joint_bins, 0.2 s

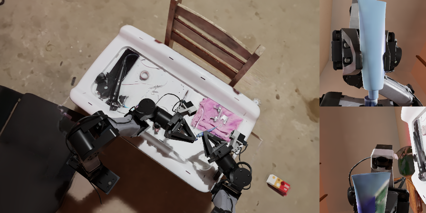R joints 2 94 29 71 -67 105, 330 -58 194, 35 93 5, -15 11 -98, 20. L joints -17 100 37 74 73 -113, 289 -23 202, 0 -100 4, 23 4 97, 12. Camera 66 -53 1228, 24 17 -96, 58 -82 0

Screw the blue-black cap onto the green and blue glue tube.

128 128 128 128 128 128 25 128 128 128 128 128 128 25
